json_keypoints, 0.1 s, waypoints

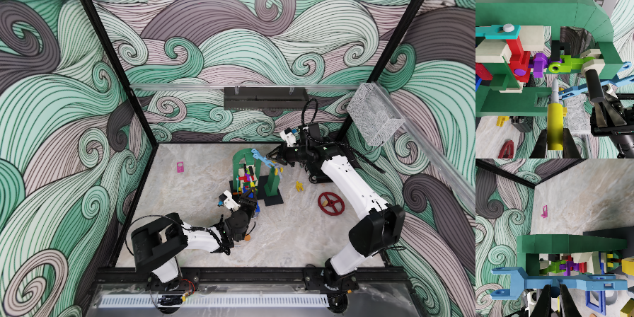R 390 -75 288, 37 74 -56, 12 -64 -76, 10. L 281 -5 200, 94 -34 0, 0 0 100, 15. Camera -126 57 887, 64 0 -76, 0 -100 0
{"right": {"points": [344.7, -163.5, 354.8, 388.0, -65.3, 299.0, 391.4, -84.2, 276.4]}, "left": {"points": [168.5, 35.4, 200.4, 281.4, -5.5, 217.6, 281.3, -5.5, 182.4]}}

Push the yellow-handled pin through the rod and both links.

{"right": {"points": [346.3, -165.2, 352.1, 390.7, -70.4, 292.6, 392.8, -83.1, 277.3]}, "left": {"points": [168.1, 35.0, 199.2, 280.9, -6.0, 209.4, 280.9, -6.0, 189.4]}}
